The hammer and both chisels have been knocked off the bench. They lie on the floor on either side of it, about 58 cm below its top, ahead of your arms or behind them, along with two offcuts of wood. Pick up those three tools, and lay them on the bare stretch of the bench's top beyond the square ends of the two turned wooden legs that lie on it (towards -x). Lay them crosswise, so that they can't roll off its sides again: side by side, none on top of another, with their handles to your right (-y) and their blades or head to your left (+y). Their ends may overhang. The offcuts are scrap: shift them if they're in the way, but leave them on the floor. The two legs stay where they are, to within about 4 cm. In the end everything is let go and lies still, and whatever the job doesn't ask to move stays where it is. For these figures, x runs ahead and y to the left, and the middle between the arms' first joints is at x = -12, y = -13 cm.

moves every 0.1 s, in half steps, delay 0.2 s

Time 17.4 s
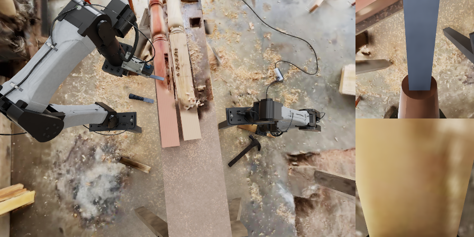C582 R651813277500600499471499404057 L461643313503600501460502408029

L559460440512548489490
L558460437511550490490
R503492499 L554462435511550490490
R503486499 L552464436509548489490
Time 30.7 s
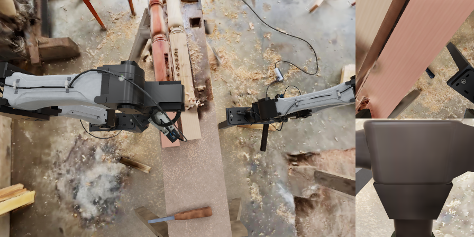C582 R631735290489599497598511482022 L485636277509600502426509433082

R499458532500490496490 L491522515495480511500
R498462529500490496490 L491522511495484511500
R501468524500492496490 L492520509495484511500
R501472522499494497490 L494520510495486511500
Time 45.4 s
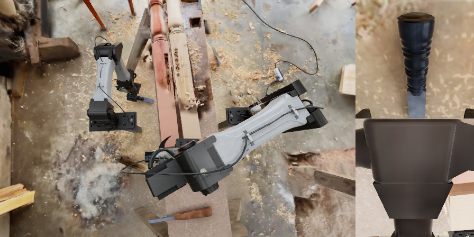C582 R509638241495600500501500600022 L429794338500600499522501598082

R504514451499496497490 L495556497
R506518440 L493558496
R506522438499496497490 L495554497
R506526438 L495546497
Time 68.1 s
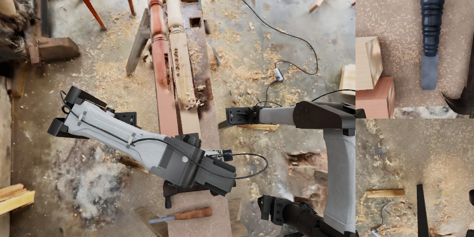C582 R581646203499600497401500517091 L514639239513599496511495401092

done
